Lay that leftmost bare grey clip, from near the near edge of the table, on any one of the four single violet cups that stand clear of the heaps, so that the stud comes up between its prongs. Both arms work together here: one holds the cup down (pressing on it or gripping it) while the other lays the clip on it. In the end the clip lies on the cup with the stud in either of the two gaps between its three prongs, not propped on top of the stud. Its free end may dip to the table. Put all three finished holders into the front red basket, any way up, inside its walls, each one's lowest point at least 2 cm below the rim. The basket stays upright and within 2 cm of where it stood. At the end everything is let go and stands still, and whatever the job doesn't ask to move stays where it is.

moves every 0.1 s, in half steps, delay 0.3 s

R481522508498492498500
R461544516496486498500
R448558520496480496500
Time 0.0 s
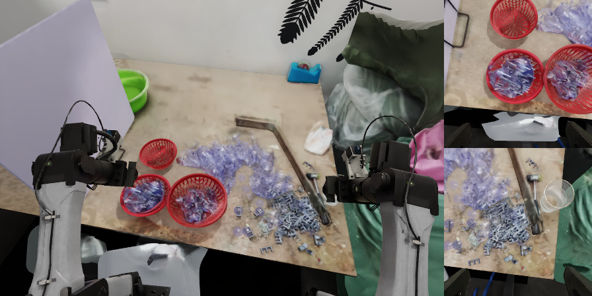C551 R586647326502588547600500496092 L425645337504587550600499495092

R446556518498480496500
R447552514497482494500
R466530506499490494500
R469532507499490494495
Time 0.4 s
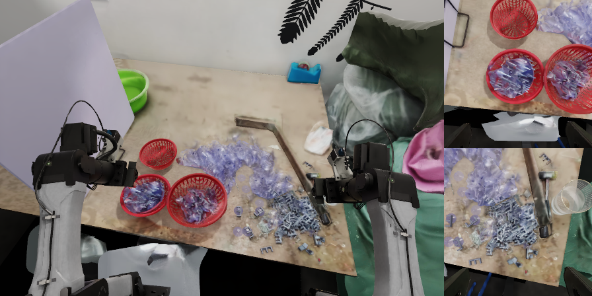C551 R579656330497590544600500508092 L425645337504587550600499495092

R463540516501488494495
R452554517497482494500
R467536510498488496500
R467540514498488496500
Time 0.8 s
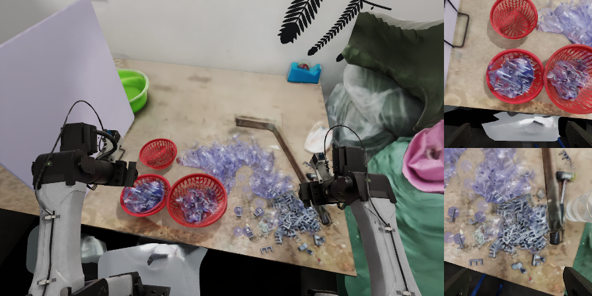C551 R571664332494591542598498517089 L425645337504587550600499495092

R462550520497486494500
R450564521493482495500
R467550514493488495500
R467546514495486494495
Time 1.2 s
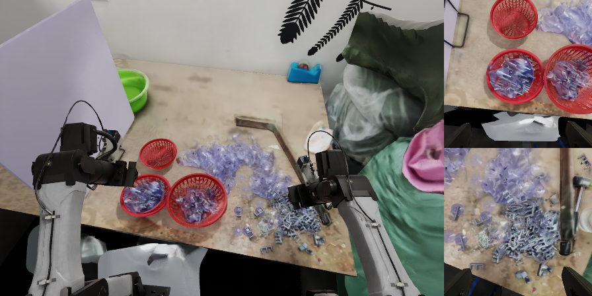C551 R564671335491591541596497527088 L425645337504587550600499495092

R460548518497484494495
R448562522495478492500
R465550512493484493500
R467550512495484492500
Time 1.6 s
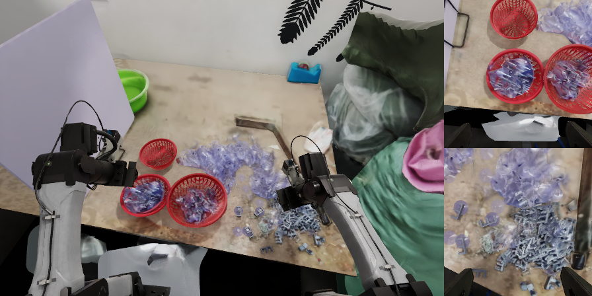C551 R557679338489592537594497535084 L425645337504587550600499495092

R462550518497482494500
R448564522495478492500
R465550512495484492500
R467552510495482492495
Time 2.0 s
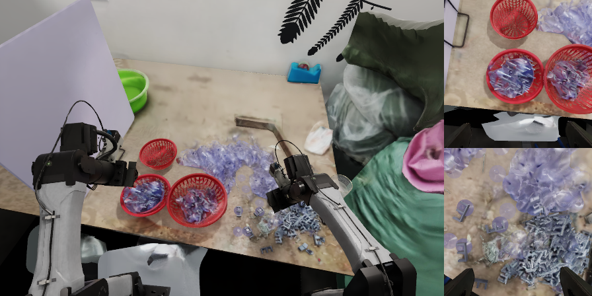C551 R550687341487593534590497544084 L425645337504587550600499495092

R465552514497482494495
R459562514495480494500
R468556505493482495500
R480548500493488495500
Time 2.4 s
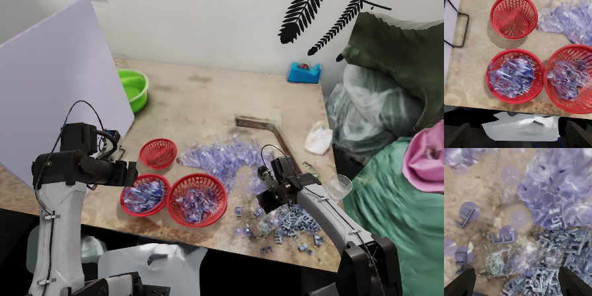C551 R543696344486594530585496552080 L425645337504587550600499495092

R486540499491492495500
R490540497489494495500
R490536499491494495500
R490524501496496496500
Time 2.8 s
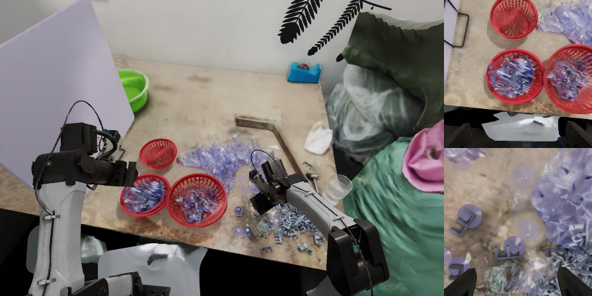C551 R540704344486596525582497558080 L425645337504587550600499495092

R488518503496496496500
R490518505498496496500
R491518507498496496500
R491514509498496498500
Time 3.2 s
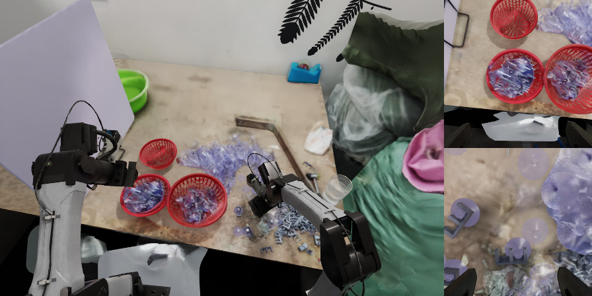C551 R539709343488597519581498559080 L425645337504587550600499495092

R489508509
R489500511
R489494513
R489494513
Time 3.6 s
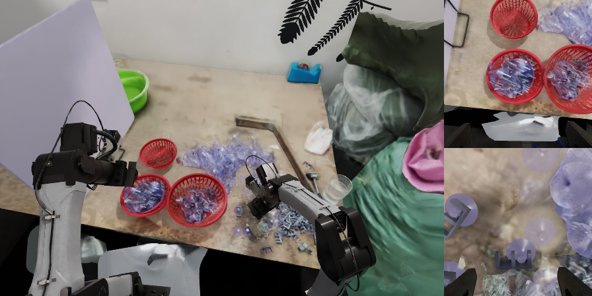C551 R539713342489598515580500559080 L425645337504587550600499495092

R489494513
R489494513
R489494513
R489494513
R491492513
R495492511
R497494508
R499496506
